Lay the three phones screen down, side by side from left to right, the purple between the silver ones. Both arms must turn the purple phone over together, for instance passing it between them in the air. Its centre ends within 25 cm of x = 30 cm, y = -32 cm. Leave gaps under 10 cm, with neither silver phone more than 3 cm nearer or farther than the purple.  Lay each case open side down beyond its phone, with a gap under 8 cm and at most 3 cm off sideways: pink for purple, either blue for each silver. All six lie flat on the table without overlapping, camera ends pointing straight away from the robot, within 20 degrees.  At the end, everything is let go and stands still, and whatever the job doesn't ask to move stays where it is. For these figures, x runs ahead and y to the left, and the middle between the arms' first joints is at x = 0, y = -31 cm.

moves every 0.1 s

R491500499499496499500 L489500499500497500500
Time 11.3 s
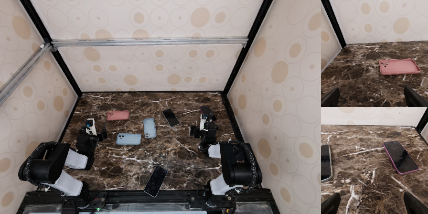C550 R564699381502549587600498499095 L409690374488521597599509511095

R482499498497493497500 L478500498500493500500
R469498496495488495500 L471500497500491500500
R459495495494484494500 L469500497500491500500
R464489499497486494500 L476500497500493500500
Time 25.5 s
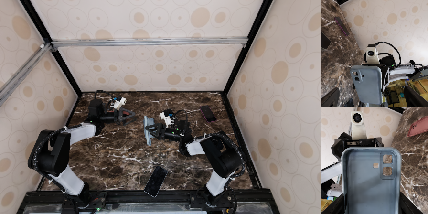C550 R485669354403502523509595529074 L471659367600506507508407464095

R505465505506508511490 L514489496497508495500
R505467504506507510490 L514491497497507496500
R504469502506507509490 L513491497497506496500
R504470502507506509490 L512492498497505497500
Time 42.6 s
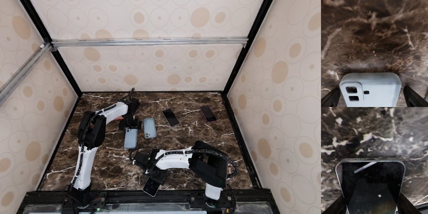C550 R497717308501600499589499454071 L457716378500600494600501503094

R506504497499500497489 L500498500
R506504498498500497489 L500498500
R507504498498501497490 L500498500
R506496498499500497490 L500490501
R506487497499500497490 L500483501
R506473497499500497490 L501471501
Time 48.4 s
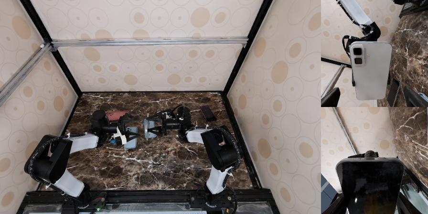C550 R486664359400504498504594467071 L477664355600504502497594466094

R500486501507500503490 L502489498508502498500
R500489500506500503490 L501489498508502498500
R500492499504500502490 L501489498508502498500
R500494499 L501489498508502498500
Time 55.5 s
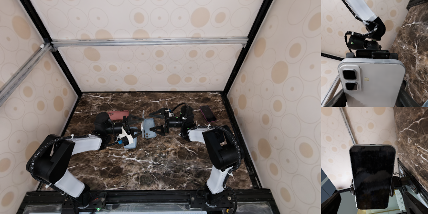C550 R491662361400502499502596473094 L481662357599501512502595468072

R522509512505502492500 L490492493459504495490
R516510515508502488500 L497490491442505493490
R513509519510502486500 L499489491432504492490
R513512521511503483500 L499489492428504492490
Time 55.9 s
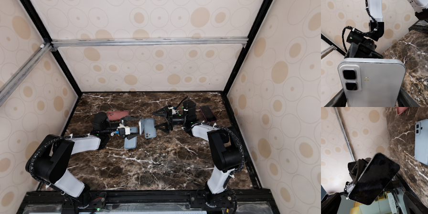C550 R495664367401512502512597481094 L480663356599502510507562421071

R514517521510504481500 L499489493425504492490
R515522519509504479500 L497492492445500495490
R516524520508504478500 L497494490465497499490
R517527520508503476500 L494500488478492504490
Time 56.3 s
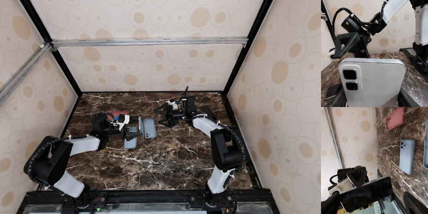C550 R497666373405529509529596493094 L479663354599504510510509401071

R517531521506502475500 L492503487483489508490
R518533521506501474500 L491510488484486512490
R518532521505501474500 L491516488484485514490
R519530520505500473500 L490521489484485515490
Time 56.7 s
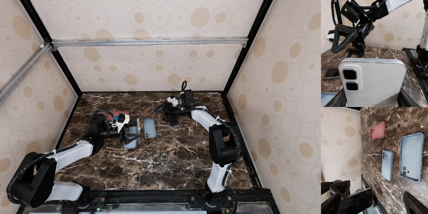C550 R501673380414549514550586502094 L477664350596517522524492403071

R519529520505499473500 L489523489484484516490
R519528520505498473500 L489523489484484516490
R519528519505497472500 L488521489485484516490
R519528518504496472500 L488520490485484515490
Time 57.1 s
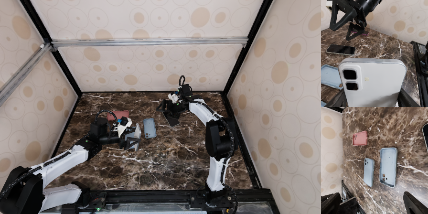C550 R505678388429568519570571511094 L474672346587538531541480411071

R518527518504495471500 L487517491485484515490
R517527516503494471500 L488513492486484514490
R518528515502493471500 L488507493487484514490
R519528515501492471500 L490502495489484513490
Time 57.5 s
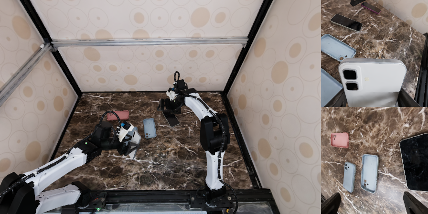C550 R509683396448582522585549521094 L471681341573559534558472424071

R520527515500492471500 L490500496489483512490
R520526515500491471500 L489501496489483512490
R521526513499490470500 L489502496488483512490
R521529512498489470500 L489503496488483512490
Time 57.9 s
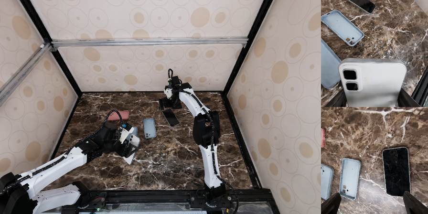C550 R512688404469592523592524531094 L468684338557575534574471439071

R522532511496489470500 L490505496487483513490
R521537506495490474500 L489508495486483513490
R520540502494492478500 L489509494486483513490
R518534495493495485500 L489509493486483513490
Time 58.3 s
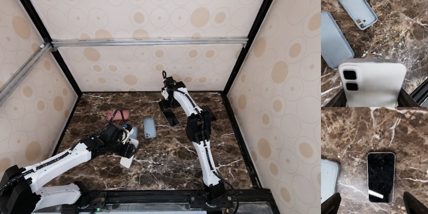C550 R516696408488597521591503541094 L465688335540587528586475456071

R512524495495498491500 L490509492486483513490
R508514496497500495500 L489509491485483513490
R506511496497501497500 L488509490485483514490
R504509496497501497500 L488510489485483514490
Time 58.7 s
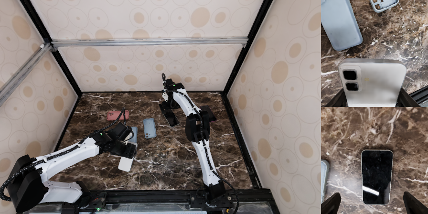C550 R518700408492598519590499543094 L462693332523595518595482475071

R504507496497501498500 L488511488484483514490
R503506496497501498500 L487514487484483515490
R503507496497501499500 L487515487484484514490
R503506496497501499500 L489511488488488511490
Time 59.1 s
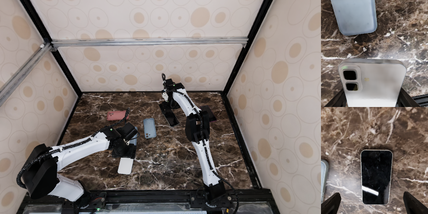C550 R518700408492598520590498543094 L460698330508600505599492493071

R503506496497501499500 L490509490491492508490
R503506496497501499500 L492507492494494506490
R503507496497502499500 L495507494495496505490
R503507496497502499500 L495508494495497505490
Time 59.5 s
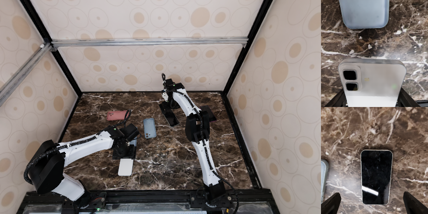C550 R518700408492598520590498543094 L459701329504600501600496501071

R503507496497502499500 L495508494495498505490
R503507495497502499500 L495506494496499504490
R503507495497502499500 L496506495497500503490
R503506496497501499500 L496506495498500502490
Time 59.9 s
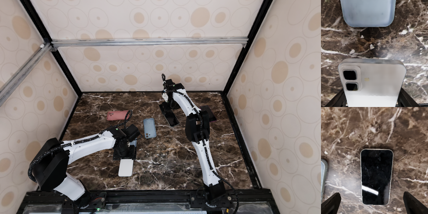C550 R518700408493598519590498543094 L459703328502600499600498503071

R502504497498501499500 L496505495498501502490
R502503497 L495505494497501503490
R502503497 L494505493497501503490
R502503497 L493505492497501503490
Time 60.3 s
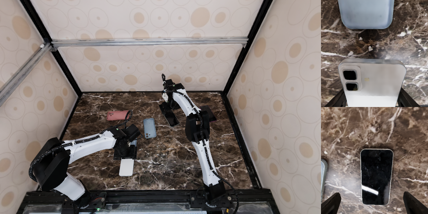C550 R518700408493598519590498543094 L460703329503600500600497503071

R502503497 L493503492497501503490
R502503497 L493503492497501503490
R502503497 L493503492497501503490
R502503497 L493503492497501503490
R502503497 L493503492497502503490
R502503497 L493503492497502503490
R501503497 L493503492497502503490
R501503497 L493503492497502503490
R501503497 L493503492497502503490
R501503497 L494502492497502503490
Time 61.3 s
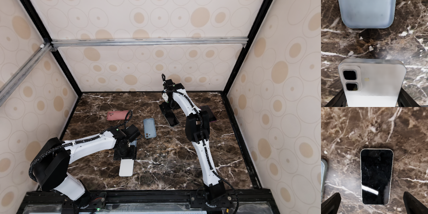C550 R518700407493598519590498543094 L459704328502600499600498504071

R501503497 L495501493497501503490
R501503498 L496501495498501502490
R501503498 L496501496
R501502499 L497501497
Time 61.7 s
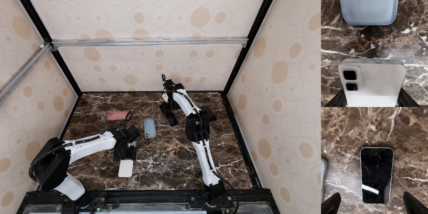C550 R518701407493598518590499543094 L459704328501600498600499503071

R501502499 L497500497
R500502500 L497500498
R500502500 L498500498
R500502500 L497500498
R500502500 L498500498
L498500498
L498500498
R500509502499501500500 L498505498
R501515503498501500500 L498510498
R501526505497501499500 L498519498
R501533507497501499500 L500523500499501501490
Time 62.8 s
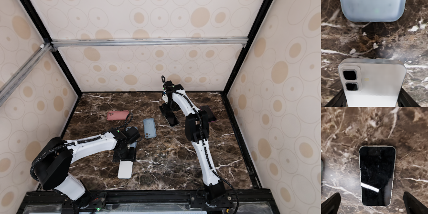C550 R518705406494599514591499542094 L458708326500600496600501503071

R501528509 L502519502
R500521510 L503516504
R499514511 L503513504
R499514509 L502513502
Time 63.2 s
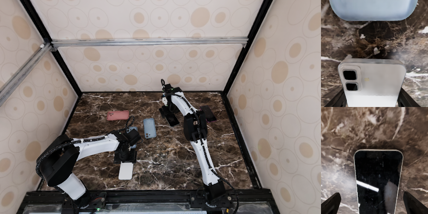C550 R518711408495599514591499542094 L458713327499600496600501503071

R500516506 L502512502
R501518504 L502511502
R501515504 L502508502
R501514504 L501508502
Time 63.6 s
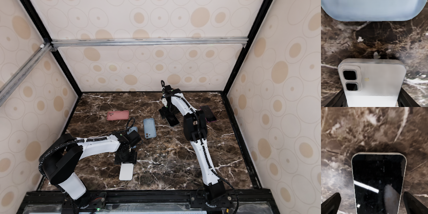C550 R518714408494599514591499542094 L458716327500600496600501503071

R501514504 L501509502
R501515503 L501510501
R502517502 L500511501
R502514502 L499511499
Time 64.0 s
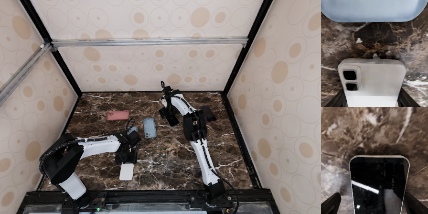C550 R518716408494599515591499542094 L458716327500600496600500503071

R502512502 L499511499
R501509502 L499511499
R501508502 L499511499
R501508502 L499511499
R502508502 L499511499
R502508502 L499511499
R502508502 L499511499
R501508502 L499511499
R501508502 L499511499
R501508501 L499511499
R501508501 L499511499
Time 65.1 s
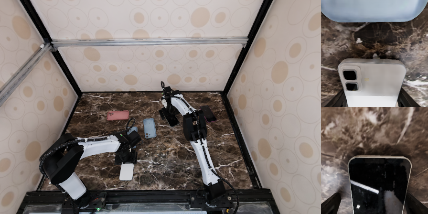C550 R518717409494599515591499542094 L458716327500600496600500503071

R500507501500500500485 L499504499500500501514
R500506500500500500485 L500497499500500500505
R501506499499500500472 L500497499500500500522
R502506498499500500479 L500498500500500500515
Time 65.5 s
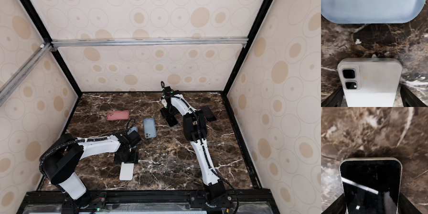C550 R517717409494599516591499542071 L458716327500600497600500503089

R502506498498500499488 L500498500500500500510
R502506497498500499488 L500498500
R502506498499500499488 L500498500
R502506498 L500498500
R503498497 L500490500
R503489496 L500483500
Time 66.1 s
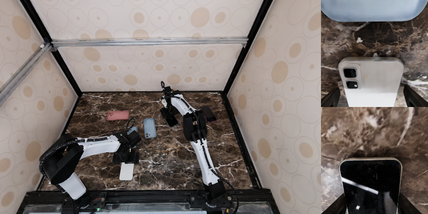C550 R517717409494599516591499542071 L458716327499600496600501503094

R504475495 L501471501
R504461495 L503461503
R503448495500500502490 L503457503501500498500
R500440496502500504490 L501457501501500497500
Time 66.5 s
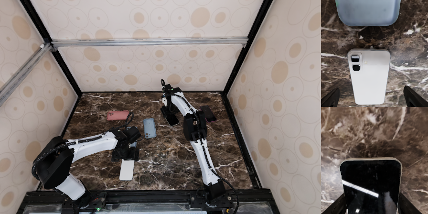C550 R518710408495599513591499542071 L459705328501600498600499503094

R495446487503498511490 L500465502502501491500
R490449479504497517490 L502472504503501485500
R485449474506496524490 L506477508504502479500
R480443483511496529490 L509482509504503476500
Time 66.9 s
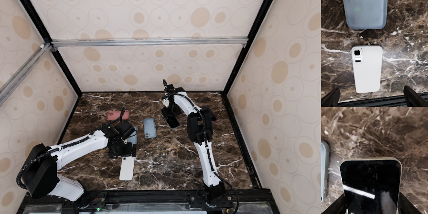C550 R517704397485599507590511543071 L458696329513599502599487503094

R475443491515495532490 L512484509505505474500
R473446492515495533490 L516483512507506473500
R471448491515494534490 L519480514510507471500
R471448489514494534490 L520479516511508471500
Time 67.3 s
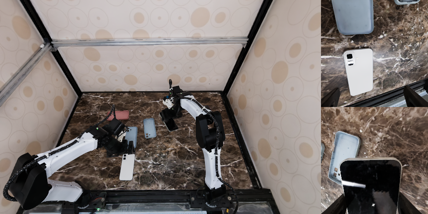C550 R513697389461591512584530545071 L459692331535594506594465501094

R471446488515494535490 L521478516512509470500
R471443488515494536490 L521476517513509470500
R471442487515494536490 L521474517514510470500
R470440488515493536490 L522472518515511470500
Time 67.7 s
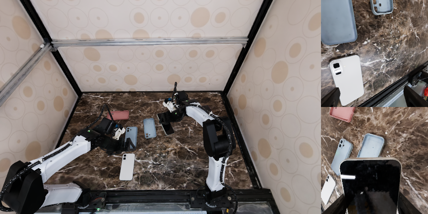C550 R508691381439577515573548549071 L461689335556582510583444494094

R471440487515493536490 L522470519516512470500
R472439485515493536490 L521469518517512469500
R473438483515493537490 L520467517519512470500
R474436483516492537490 L519466516520513470500
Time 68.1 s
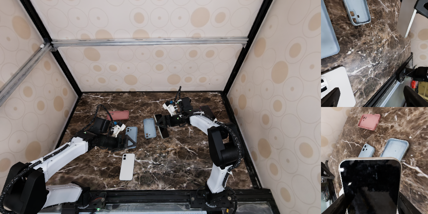C550 R502686373420558517557564551071 L464685339574566513567428484094

R474434482517492537490 L519464517521514471500
R474432481517491537490 L518463517522514471500
R475431479518491537490 L517465516522514472500
R475429477519490537490 L516467514521515473500
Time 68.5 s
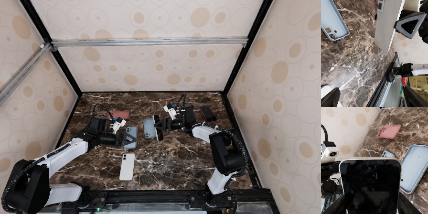C550 R497680367407533518538576553071 L468679343588546514548418469094

R475428475520490536490 L514466514522515474500
R476426474521491535490 L513465513523515475500
R482434481520492528490 L509470508519512480500
R483444484518493524490 L508469507519512481500
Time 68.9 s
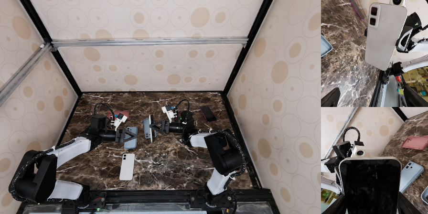C550 R490669361401507515515579560071 L471674347596528510529416455094

R484453487515495520490 L508469508519512481500
R488461489513497516490 L506474506517510484500
R493467492512498511490 L506475505517511485500
R498472498511500508490 L506473503518511486500
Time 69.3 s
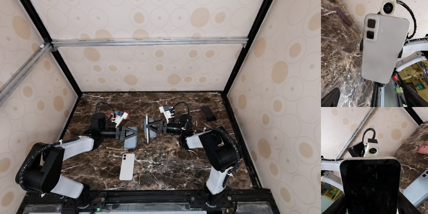C550 R486664357401496510503577563071 L473670350599514505515417446094

R499476501511501506490 L506475504518511486500
R499479501510501506490 L506477502517509488500
R499479501510501505490 L507477500516508490500
R499480501510501505490 L507478498515507492500
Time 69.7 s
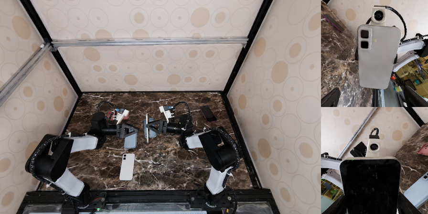C550 R486663357401495510503577564071 L475668352600505501505421439094

R499480501509502505490 L508480497514506493500
R499480501509502505490 L508484497512505495500
R500480501509501505490 L507485498511504496500
R500480501510501505490 L504487499510503496500
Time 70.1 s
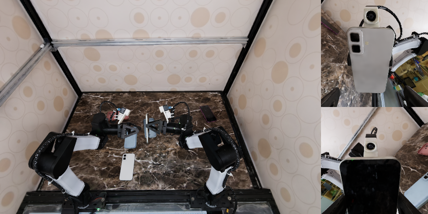C550 R486663357401495511503577563071 L477666351600502499501423436094

R500480501510501505490 L502488500509503497500
R500481501510501505490 L501489501509502497500
R500481501510501504490 L501489500508502497500
R500482501509501504490 L501489500509502498500
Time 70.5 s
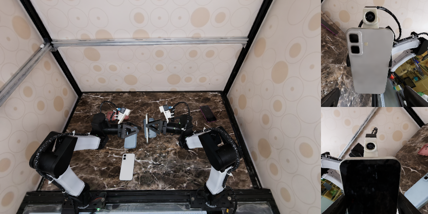C550 R486663357401494511502577564071 L477666351600501498500423436094

R500482501509501504490 L501490500508502498500
R500482501509501504490 L501490500508502498500
R500482501509501504490 L501490500508502498500
R500482501509501504490 L501490500508502498500
R500482501509501504490 L501490500508502498500
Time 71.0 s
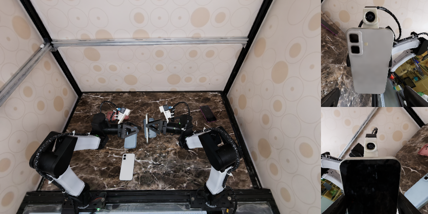C550 R486663357401494511502577564071 L477666351600501498500423436094

R500482501509501504490 L501490500508502498500
R500484502508501504490 L501490500508502498500
R500486501507501503490 L501491500508502498500
R500488502505501502490 L501494499506502498500
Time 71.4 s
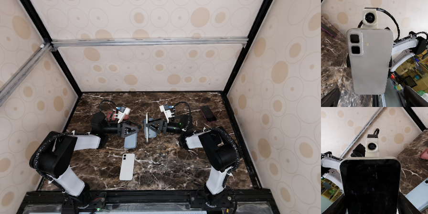C550 R486661357401492511501574567071 L477664352600500497499426433094

R500490502504501502490 L501497499504501499500
R500490502504501502490
R500490502504501502490
R500491502504501502490
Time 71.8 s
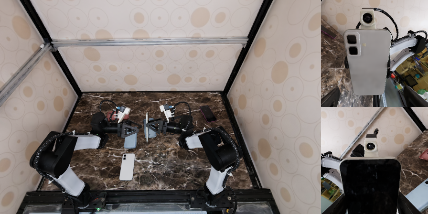C550 R486661357401491511501574568071 L477663352600500497498427432094

R500491502504501501490
R500492502503501501490
R500492502503501501490
R499492502503500501490
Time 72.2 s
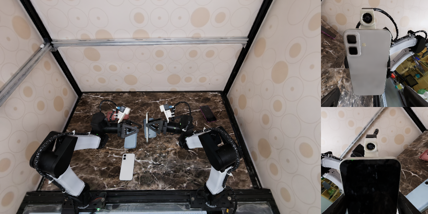C550 R486660357401491511501573568071 L477663351600500497498428431094

R499492502503500501490
R500492502503500501490
R500492501503500501490
R500492501503500501490
R500496501501500501490 L500506498501501501500
R500500501500500500490 L500513496501502503500
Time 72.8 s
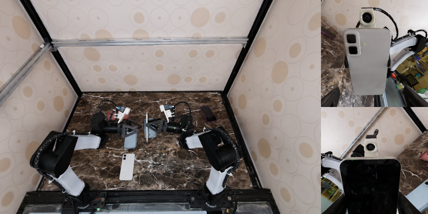C550 R486660357401491511501573568071 L477664351600500496497429430094

L500516495501503504500
L501517495499502504500
L505512496498501503500
L510508497498500502500
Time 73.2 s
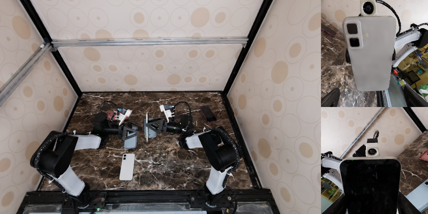C550 R486660357401491511501573568071 L478667350600503494498430428094

L514507498498498502500
L515506501498496502500
L512505503498495502500
L510505504497494502500
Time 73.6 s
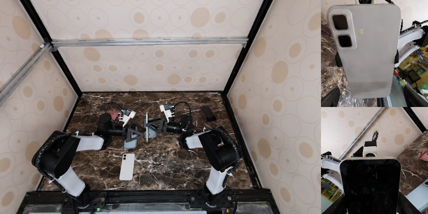C550 R486660357401491511501573568071 L483668348600504494498431428094

L508505505497494502500
L508505504497494502500
L508505504497495502500
L505505504497496502500
